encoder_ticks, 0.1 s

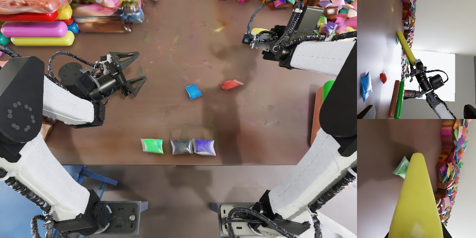R joints -12 119 78 10 0 -90, 569 -332 127, 84 -17 -51, 50 -11 86, 33. L joints 8 116 39 75 60 -95, 425 128 143, 62 -79 -1, 9 5 99, 93. Camera 55 -1 549, 42 1 -91, 1 -100 0
1913,3398,2938,2159,2047,1027,33,2136,3367,2493,2907,2729,970,93

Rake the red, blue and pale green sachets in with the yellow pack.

1906,3311,2821,2115,2047,1024,0,2136,3367,2493,2907,2729,970,94
